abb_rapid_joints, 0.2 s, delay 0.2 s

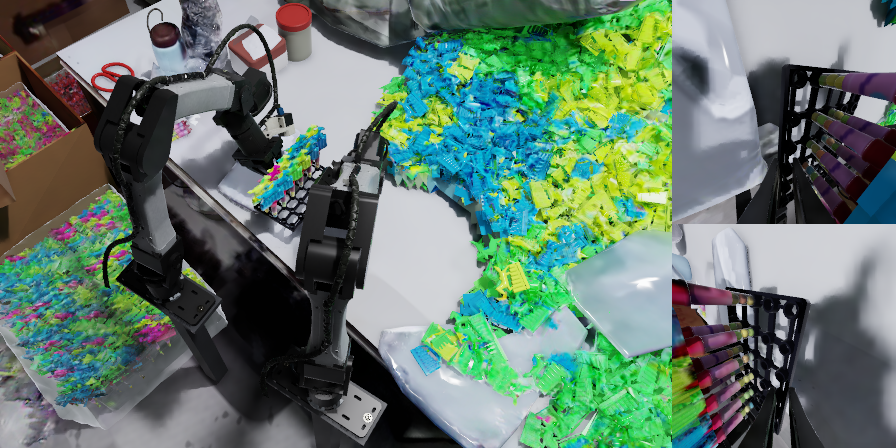R joints 21 102 62 -32 -34 22, 310 33 63, 4 62 -78, 11 -78 -61, 15. L joints 6 101 66 -55 28 2, 312 141 63, 5 -47 -88, 6 -88 47, 15. Camera -223 -355 1032, 44 28 -85, 54 -84 0
T_ROB_R: MoveAbsJ [21.2,101.9,62.3,-31.7,-34.0,21.6], vmax, fine, tool0;
T_ROB_R: g_MoveTo 15.3;
T_ROB_L: MoveAbsJ [5.7,100.8,66.1,-55.1,28.2,1.6], vmax, fine, tool0;
T_ROB_L: g_MoveTo 15.2;

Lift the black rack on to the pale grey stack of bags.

T_ROB_R: MoveAbsJ [33.8,114.6,82.4,-27.9,-34.7,33.3], vmax, fine, tool0;
T_ROB_R: g_MoveTo 15.4;
T_ROB_L: MoveAbsJ [19.7,109.7,80.7,-68.3,33.8,18.5], vmax, fine, tool0;
T_ROB_L: g_MoveTo 15.4;
